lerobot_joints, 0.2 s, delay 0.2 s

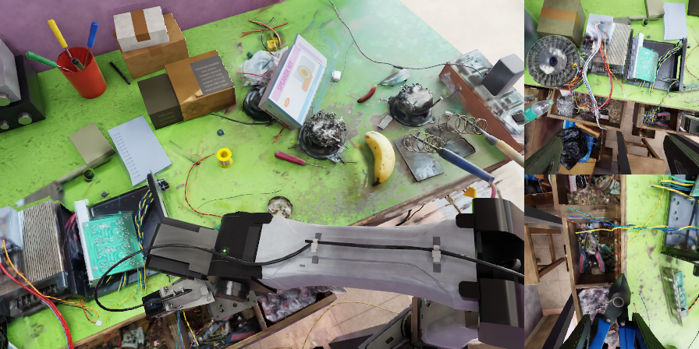R joints 45 98 72 -52 -2 -34, 246 22 82, 12 16 -98, 98 -20 8, 39. L joints 12 76 99 -83 6 12, 277 271 314, 51 0 -86, -2 -100 -1, 92. Camera 120 22 701, 37 -25 -89, -56 -83 0
{"right_j1.pos": 44.8, "right_j2.pos": 98.1, "right_j3.pos": 71.7, "right_j4.pos": -52.1, "right_j5.pos": -2.0, "right_j6.pos": -33.6, "right_grip.pos": 42, "left_j1.pos": 12.0, "left_j2.pos": 76.0, "left_j3.pos": 99.4, "left_j4.pos": -83.0, "left_j5.pos": 6.2, "left_j6.pos": 11.9, "left_grip.pos": 100}

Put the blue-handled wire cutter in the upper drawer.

{"right_j1.pos": 54.8, "right_j2.pos": 108.9, "right_j3.pos": 71.6, "right_j4.pos": -42.4, "right_j5.pos": -0.7, "right_j6.pos": -29.3, "right_grip.pos": 38, "left_j1.pos": 12.0, "left_j2.pos": 76.0, "left_j3.pos": 99.4, "left_j4.pos": -83.0, "left_j5.pos": 6.2, "left_j6.pos": 11.9, "left_grip.pos": 100}
